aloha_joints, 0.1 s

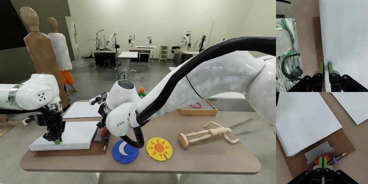R joints 46 19 11 -114 0 162 -6, 387 204 82, 23 44 -87, 90 -44 1, 0. L joints -2 -29 4 -158 1 117 -92, 298 412 57, -20 -1 -98, 98 6 -20, 9. Camera -87 5 555, 89 0 -46, 1 -100 1
[-0.042, -0.513, 0.067, -2.761, 0.014, 2.035, -1.608, 0.10, 0.804, 0.338, 0.189, -1.981, -0.008, 2.824, -0.102, 0.00]

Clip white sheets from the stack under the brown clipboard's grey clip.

[-0.041, -0.528, 0.066, -2.804, 0.017, 2.060, -1.611, 0.00, 0.804, 0.338, 0.189, -1.981, -0.008, 2.824, -0.102, 0.00]
